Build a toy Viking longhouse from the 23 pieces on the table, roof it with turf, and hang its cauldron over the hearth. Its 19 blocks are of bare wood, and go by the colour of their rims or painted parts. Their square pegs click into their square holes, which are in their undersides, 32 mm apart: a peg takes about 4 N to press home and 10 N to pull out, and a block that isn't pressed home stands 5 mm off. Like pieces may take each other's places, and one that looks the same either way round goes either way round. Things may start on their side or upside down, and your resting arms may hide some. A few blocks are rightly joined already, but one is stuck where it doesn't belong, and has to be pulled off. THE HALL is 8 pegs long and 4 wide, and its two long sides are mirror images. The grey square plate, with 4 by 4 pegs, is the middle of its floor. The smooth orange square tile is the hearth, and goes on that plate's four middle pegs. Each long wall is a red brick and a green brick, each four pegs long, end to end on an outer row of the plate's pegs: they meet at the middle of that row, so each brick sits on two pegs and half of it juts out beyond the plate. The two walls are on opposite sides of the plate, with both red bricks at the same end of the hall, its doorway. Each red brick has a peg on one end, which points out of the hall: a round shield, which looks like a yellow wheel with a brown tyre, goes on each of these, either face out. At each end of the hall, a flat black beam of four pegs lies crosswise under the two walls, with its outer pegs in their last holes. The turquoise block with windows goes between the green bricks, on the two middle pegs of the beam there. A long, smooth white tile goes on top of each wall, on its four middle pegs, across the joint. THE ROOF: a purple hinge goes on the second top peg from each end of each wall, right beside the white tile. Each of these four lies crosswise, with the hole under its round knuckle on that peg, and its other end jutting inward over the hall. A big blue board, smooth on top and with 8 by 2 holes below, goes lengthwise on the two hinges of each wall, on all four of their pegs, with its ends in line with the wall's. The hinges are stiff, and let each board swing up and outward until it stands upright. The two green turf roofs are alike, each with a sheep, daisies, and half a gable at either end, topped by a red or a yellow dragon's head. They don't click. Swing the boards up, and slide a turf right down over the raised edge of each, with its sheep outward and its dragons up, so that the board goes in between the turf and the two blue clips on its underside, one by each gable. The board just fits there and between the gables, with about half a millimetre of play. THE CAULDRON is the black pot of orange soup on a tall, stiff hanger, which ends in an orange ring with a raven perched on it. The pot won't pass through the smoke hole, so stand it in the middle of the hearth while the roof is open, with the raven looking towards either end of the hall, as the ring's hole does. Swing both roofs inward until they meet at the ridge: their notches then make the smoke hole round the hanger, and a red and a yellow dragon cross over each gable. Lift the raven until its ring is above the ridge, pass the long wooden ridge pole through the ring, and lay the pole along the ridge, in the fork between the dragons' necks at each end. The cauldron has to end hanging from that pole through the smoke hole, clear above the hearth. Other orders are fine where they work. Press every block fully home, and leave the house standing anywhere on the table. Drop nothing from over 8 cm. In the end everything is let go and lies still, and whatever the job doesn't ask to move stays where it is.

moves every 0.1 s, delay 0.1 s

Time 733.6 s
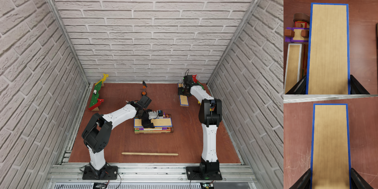C551 R590714430508586551599498489063 L521702353554584501501500400063

R499473504506500501490 L501503501
R499473504506500501490 L501503501
R499473504506500501490 L501503501
R499473504506500501490 L501503501
R498473504506500501490 L501503501
R499476503505500500490 L501503500
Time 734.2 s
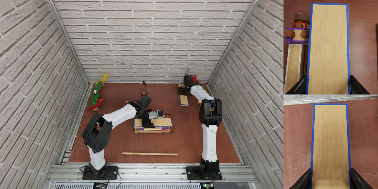C551 R590712431507585552599498489063 L521702353554584501501501400063

R499484503504500500490 L500502500
R500493502
R500497501
R500497501
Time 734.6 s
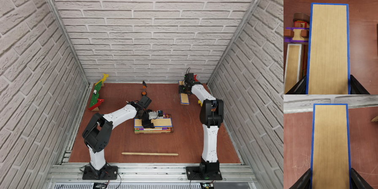C551 R590708431507583555599498489063 L521703353554584501501500400063

R500497501
R501497501
R501497501
R500497501
R500497501
R500497501
R500497501 L501500500
R500497501
R501497501 L501500501
R501498501
R501498501
L500501501
hold
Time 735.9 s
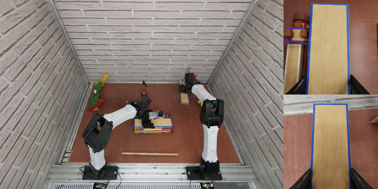C551 R590707431507583556599498489063 L521703353554584501501500400063

R500502500 L500502501
R500502500 L500503501
R500502500 L500504501
R500502500 L500505500
R500502500 L500505501
